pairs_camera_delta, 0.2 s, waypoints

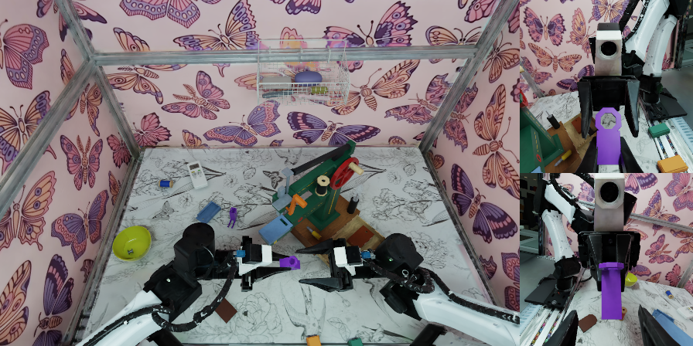R 92 196 635, -100 0 -8, -4 -89 45, 54. L 50 187 620, 100 2 9, 2 89 -45, 18. Camera 880, -2 -64 -77

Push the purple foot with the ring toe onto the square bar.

R: position x=-8 y=-2 z=+1 rotation rx=-0.3 ry=+0.6 rz=+0.3 grip=-1 | L: position x=+0 y=+0 z=+0 grip=-15
